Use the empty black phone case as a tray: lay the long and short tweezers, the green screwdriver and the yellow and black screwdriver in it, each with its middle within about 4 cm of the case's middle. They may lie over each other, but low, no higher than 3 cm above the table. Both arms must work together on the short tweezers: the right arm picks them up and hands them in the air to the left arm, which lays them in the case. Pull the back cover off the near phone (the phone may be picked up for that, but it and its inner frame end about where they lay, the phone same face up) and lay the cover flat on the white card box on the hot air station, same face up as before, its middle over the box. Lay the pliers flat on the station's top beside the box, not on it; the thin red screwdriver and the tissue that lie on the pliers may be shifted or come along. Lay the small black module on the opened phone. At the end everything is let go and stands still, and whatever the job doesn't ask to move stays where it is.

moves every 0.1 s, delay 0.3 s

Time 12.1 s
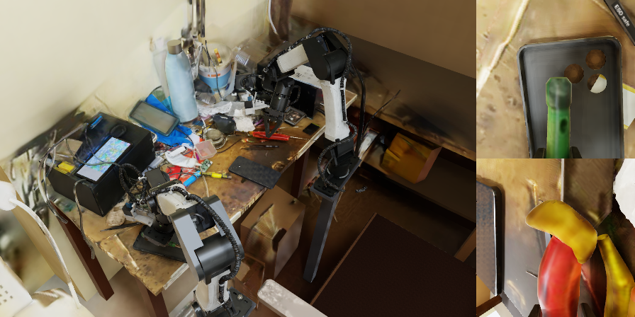C547 R526755507471577443521563574026 L446753401472596507533503594016

R494485493492501504490 L491504506504497505490
R494487494493502503490 L491503506504498505490
R497490494494501502490 L492502505503498504490
R499493495496501501490 L492500505503498504490
R500496496 L492497505503498504490
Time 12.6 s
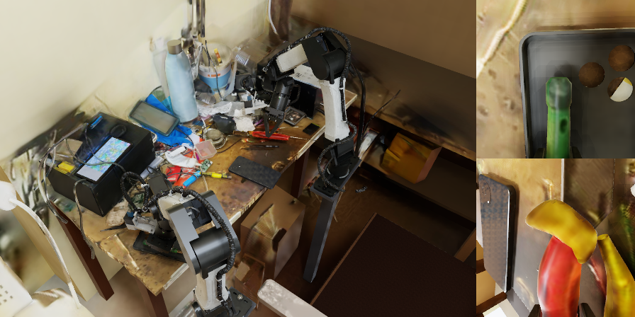C547 R525752506469573439518567572026 L446759400472596506529503596016

R500499498 L492496504502498504490
L493496503502499504490
L493496503502499504490
L494496502502499503490
L495496501
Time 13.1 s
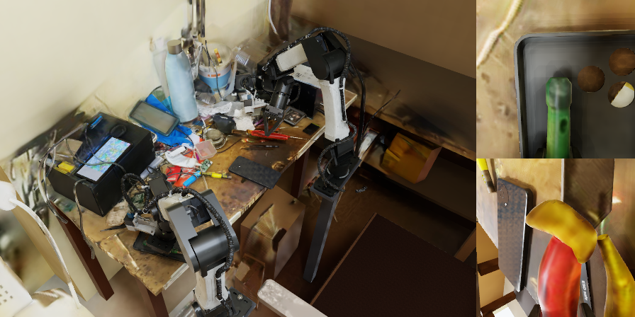C547 R524750505467570437518570569026 L445759401471595507529502596016

L497497500
L498497500
L498497500
L499498500
L499498501
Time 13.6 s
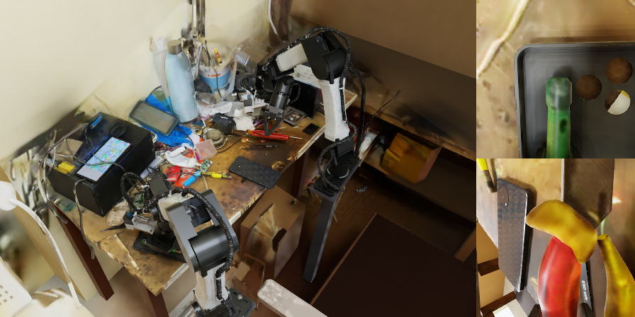C547 R524750505467570437518570569026 L444759401469595507529502596016

L500498501
L500498501
L500498501
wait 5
R501496501506500499490 L500500500500500500514
R501491501513500498490 L500500500500500500509
R501482502524500497490 L500486500500500500507
R499474503534499497490 L500473500
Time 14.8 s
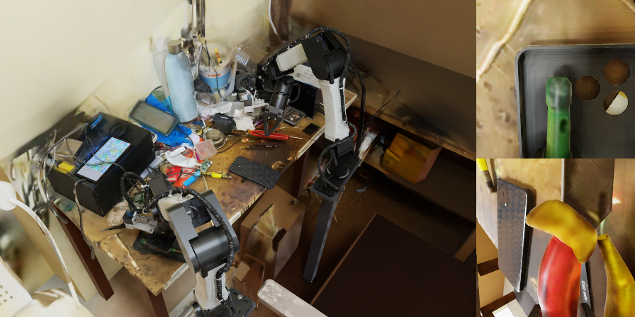C547 R524751505467570437519570569026 L444759401468595508529501596017

R499469507541500496490 L493456510500493501500
R500470510544502495490 L486446521499485502500
R502463521544506493490 L477455534497473503500
R502455531544510493490 L474473540494464502500
R504443549534517494490 L473503535491461500500
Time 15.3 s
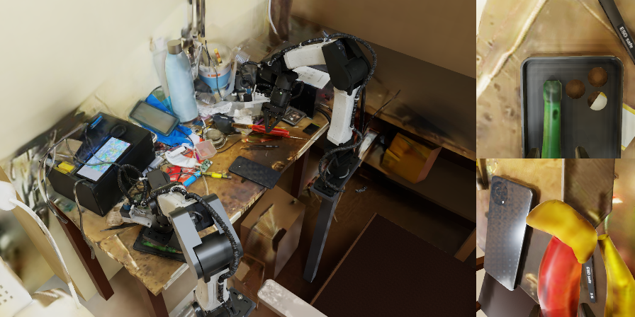C547 R524740502471590467517539590026 L440746406465593512523497597024

R505431561524522496490 L471517527491461500500
R513432572516524498490 L479529508492472500500
R523443577510524497490 L486534496493482500500
R535470576505520495490 L494527487493490499500
R541485575503516495490 L497521489494495499500
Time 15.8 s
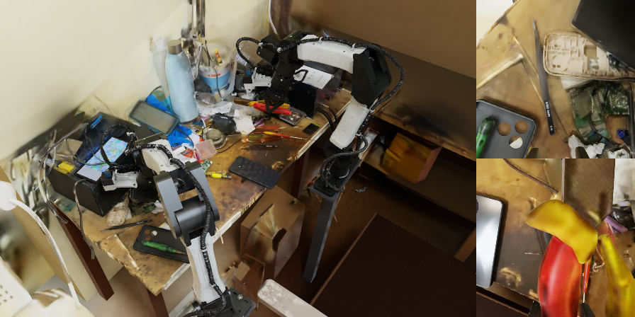C547 R525718515472596504532506594026 L427740427459591497483495598024

R543494575503511496490 L498518490493497499500
R542495577505508498490 L499518490493498499500
R539494579506506499490 L499517491493498499500
R538494579507505500490 L499517491493499498500
R536494577506505500490 L500515492494499498500
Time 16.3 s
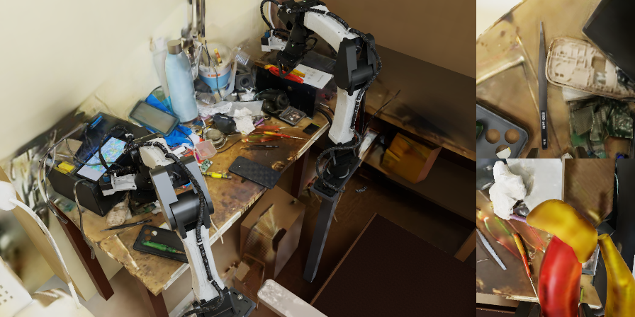C547 R542712544480598509558505581026 L426743426459591494476496597024

R535495574506505500490 L500509494496499499500
R531497563505504500490 L500503497
R527499554504503500490
R519508537502502500490
R512516526
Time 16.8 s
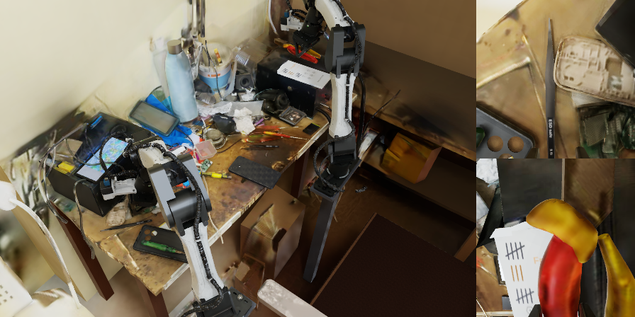C547 R558712574481597515568502573026 L426747424460591489475501597024

R506521513
R502522511503499500490
R501520513505499500490
R501510517510499500490
R501497521513499500490
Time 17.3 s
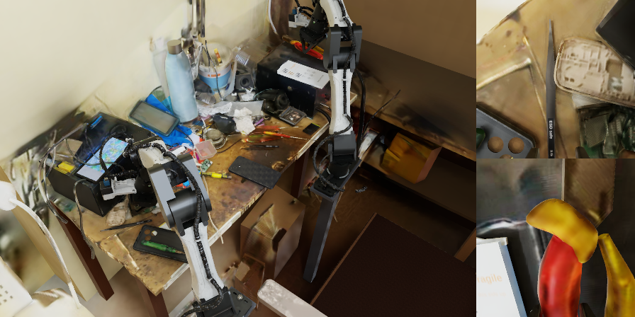C547 R563720580482598508570507571026 L426747424459591489475501597024

R501496520513499500490
R501497519512499500490
R502498519511499500490
R502498519510499500490
R501497519510499499490
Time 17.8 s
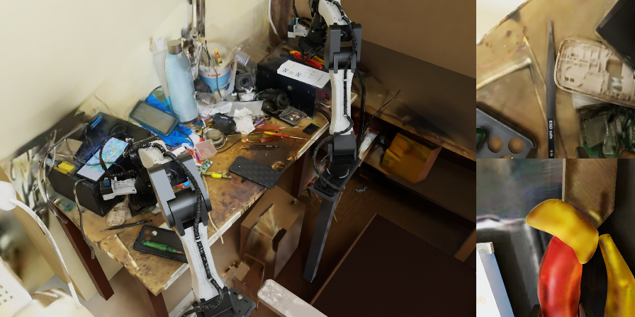C547 R563726580482598508570507571026 L426747424459591489475501597024

R501497519510500499490
R501497519510500499490
R502497519510500499490
R502497519509500499490
R501497519509500499490
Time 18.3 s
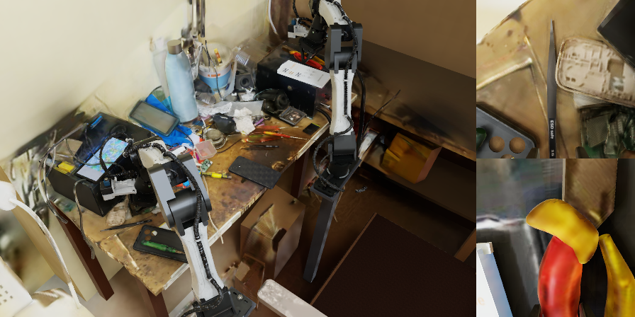C547 R563726580481598509570507571026 L426747424460591488475501597024

R501497518509500499490
R501497518509500499490
R501497518508500499514
R501497518508500499508
R501497515507500499507
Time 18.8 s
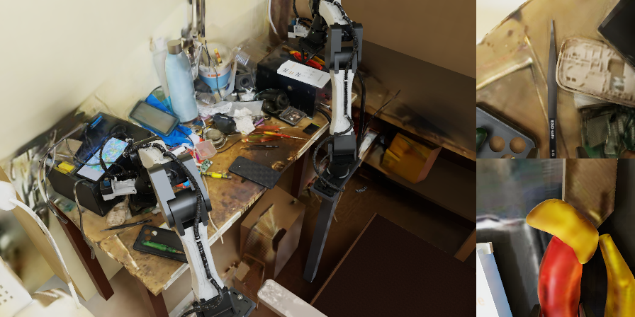C547 R563726580481598509570507571026 L426747424460591488475501597024

R502499503
R502500499
R502501497
R502500497
R502487497
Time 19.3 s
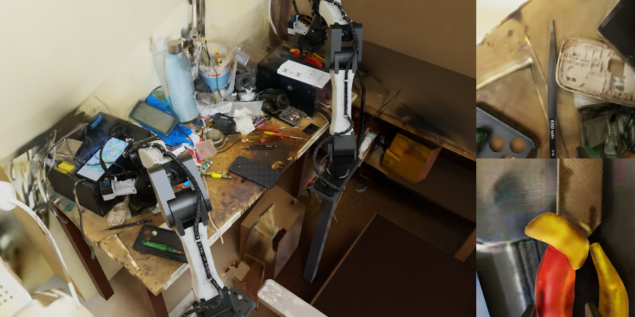C547 R562725585481596518570501572034 L426747424460591488475501597024

R502473497
R495460483498495499500
R489461463493490498500
R479485432486482494500
R469497412484475492500
R462501400486470491500 L497508499
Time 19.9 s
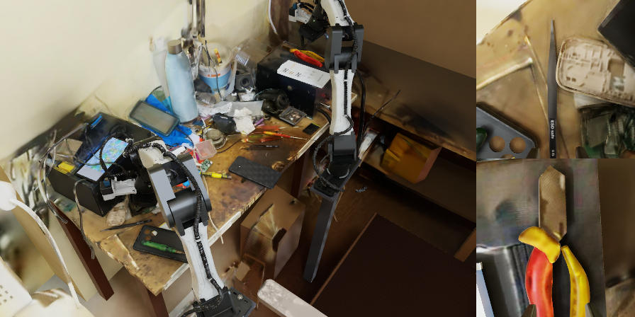C547 R563712588482594527568492573034 L426747424460591488475501597024

R462496400490469492500 L494517497
R467496406493470492500 L492523495
R470500410494470492500 L489526495
R471509413493473492500 L489522499
R472516415493476492500 L489518503503502501500
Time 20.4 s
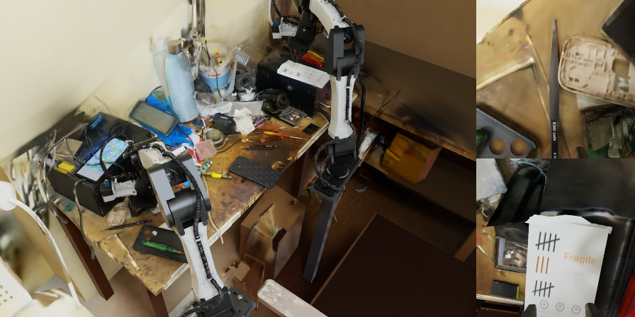C547 R548711556486598510538496593034 L426751422461591486474503596024

R475528420494483494500 L491514505504502501500
R476537425496490495500 L493513505503502501500
R479546432497498497500 L495512504503502501500
R478550439498503499500 L496512505503502501500
R478554452499506500500 L497510504502502501500
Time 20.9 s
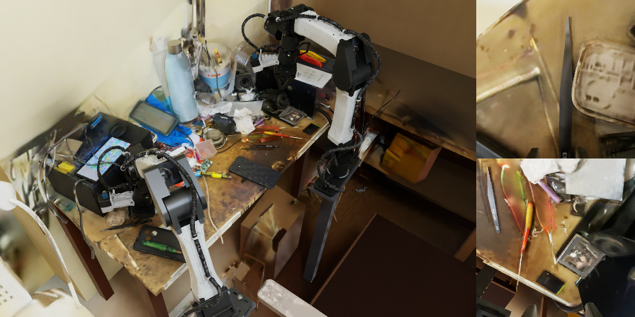C547 R533720524492600501502499600034 L423757420461591485472503596024

R477556463500508501500 L496509504502502500500
R481549480500508501500 L497506504502502500500
R484542491500508501500 L497505503502502500500
R491527498499507500500 L497503503502502500500
R498517497498505498500 L498503503
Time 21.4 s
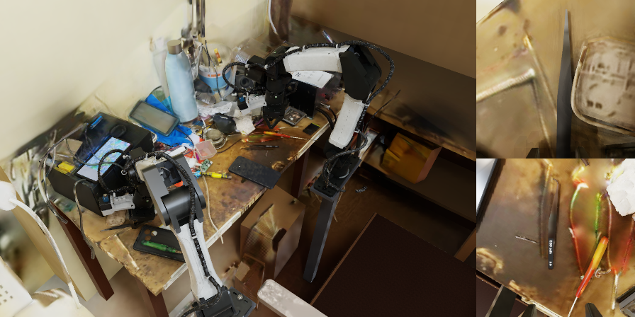C547 R525741503494600500499500600034 L423760420460591486472503596024

R503509494498503497500 L498503502
R507508492497502496500 L498503502
R509508491496502495500 L498503502
R511508490496502494500 L499502502
R510507490496502494500 L500502501
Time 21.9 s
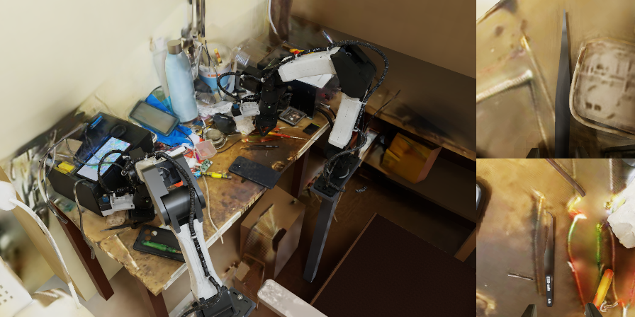C547 R520746505489599503503497600034 L423761421460591487473502596024

R508505492497501496500 L500502501
R508503495497501496500 L500502501
R507502496498500497500 L500502501
R504501498 L500502501
R502500499 L500502501
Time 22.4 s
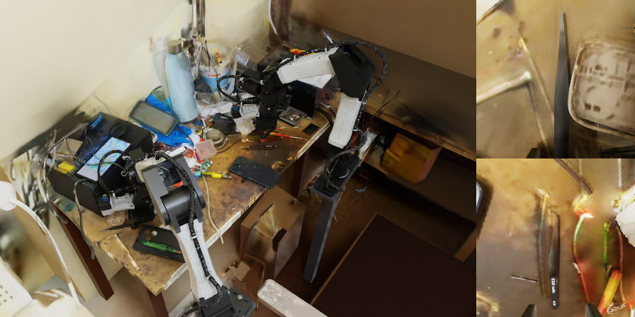C547 R521748504492600501505499600034 L423761421460591487474503597024

L500502501
L500502501
L500502501
L500502501
L500502501
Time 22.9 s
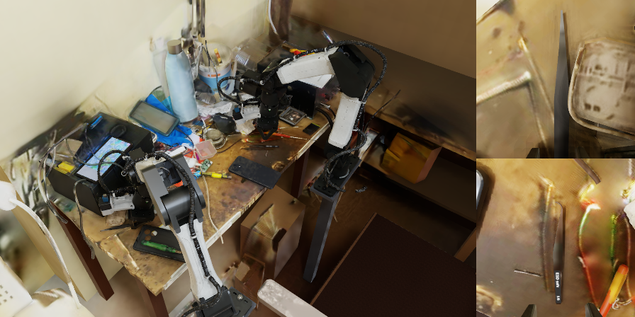C547 R522748503494600500505500600034 L423761421460591487474503597024

R500500501500500501492 L500502501501500500476
R499499501500500501493 L500502501501500500476
R500500501 L501502500501500499492
R499500500 L501502499500500499493
L502502499500500499493
L502502498
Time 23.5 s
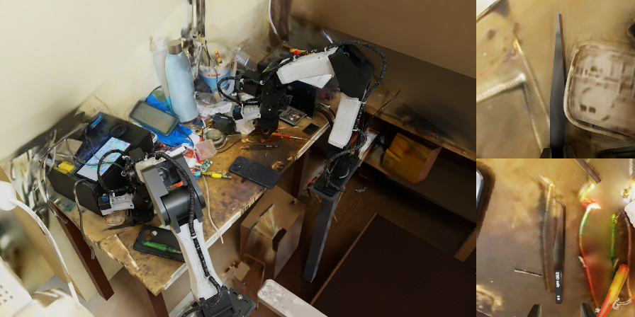C547 R522748503494600500505500600027 L422761421459590488474501597009

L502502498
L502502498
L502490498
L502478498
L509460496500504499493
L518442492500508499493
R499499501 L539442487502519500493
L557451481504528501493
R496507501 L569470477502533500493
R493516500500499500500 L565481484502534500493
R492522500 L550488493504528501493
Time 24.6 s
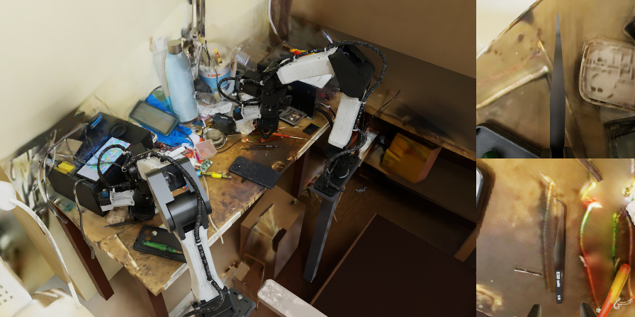C547 R523748503494600500505500600027 L431750414459591491486503599008

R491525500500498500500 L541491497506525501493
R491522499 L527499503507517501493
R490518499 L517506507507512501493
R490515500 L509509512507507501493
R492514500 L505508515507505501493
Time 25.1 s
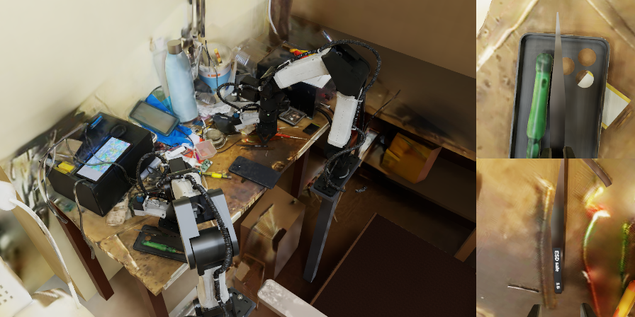C547 R521756503494600500504500600027 L452751404461592502522507597008

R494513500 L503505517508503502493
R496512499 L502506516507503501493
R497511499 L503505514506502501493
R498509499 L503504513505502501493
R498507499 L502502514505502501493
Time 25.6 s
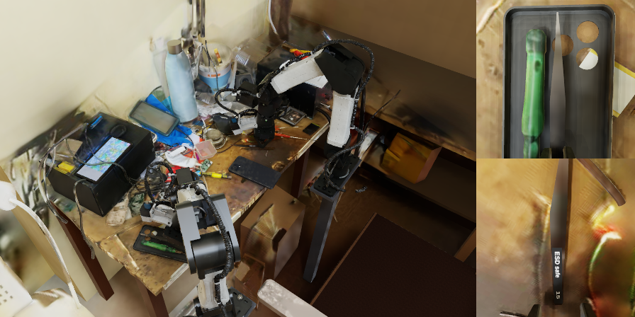C547 R520760503494600500503500600027 L453756404460592505525506597008

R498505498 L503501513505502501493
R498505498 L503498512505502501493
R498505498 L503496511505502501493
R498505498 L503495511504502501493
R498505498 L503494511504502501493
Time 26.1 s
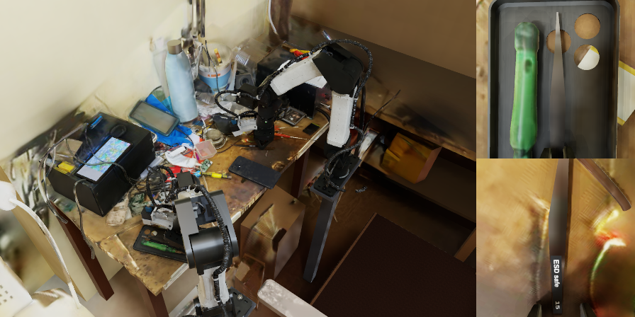C547 R520761503493600500503500600027 L453759404460592506525505597008

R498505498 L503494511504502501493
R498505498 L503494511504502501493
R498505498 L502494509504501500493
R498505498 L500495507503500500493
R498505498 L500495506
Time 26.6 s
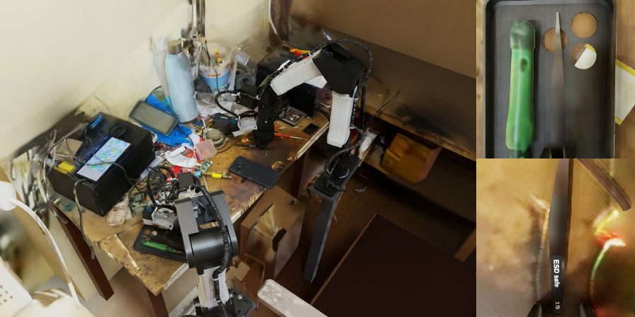C547 R520761503493600500503500600027 L454759405460591507527504596008

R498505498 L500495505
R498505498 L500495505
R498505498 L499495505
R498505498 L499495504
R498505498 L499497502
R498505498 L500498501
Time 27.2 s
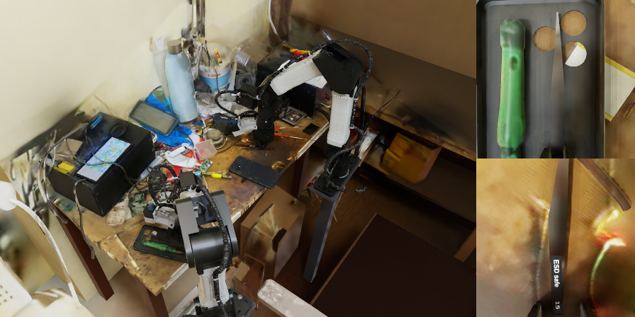C547 R520761503493600500503500600027 L454759406460591509527503596008

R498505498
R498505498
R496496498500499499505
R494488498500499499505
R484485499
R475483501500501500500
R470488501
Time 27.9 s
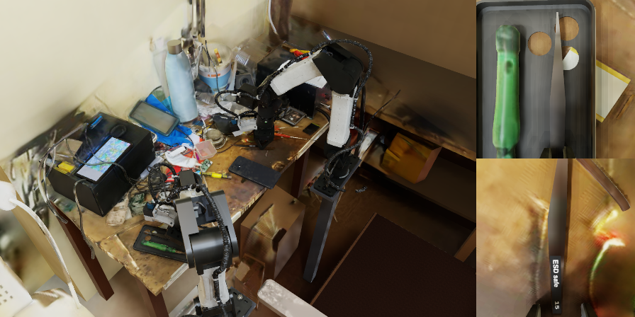C547 R519761503493600501503500600031 L454758407460591510527502596008

R473496500499503498500
R479501498498504497500
R481503499498504497500
R486504499499503498500
R488506499499502498500
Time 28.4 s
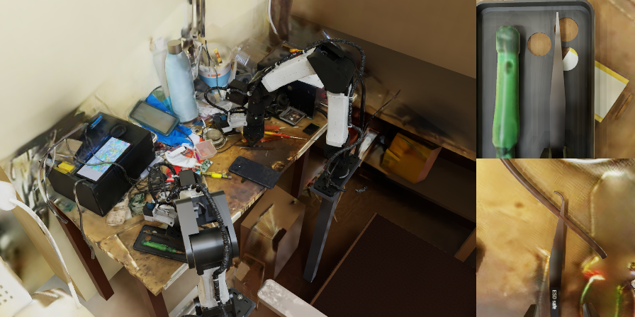C547 R509757504491600501502499600031 L454758407460591510527501596008

R492507499
R491507500
R490505501
R489504501
R490503501
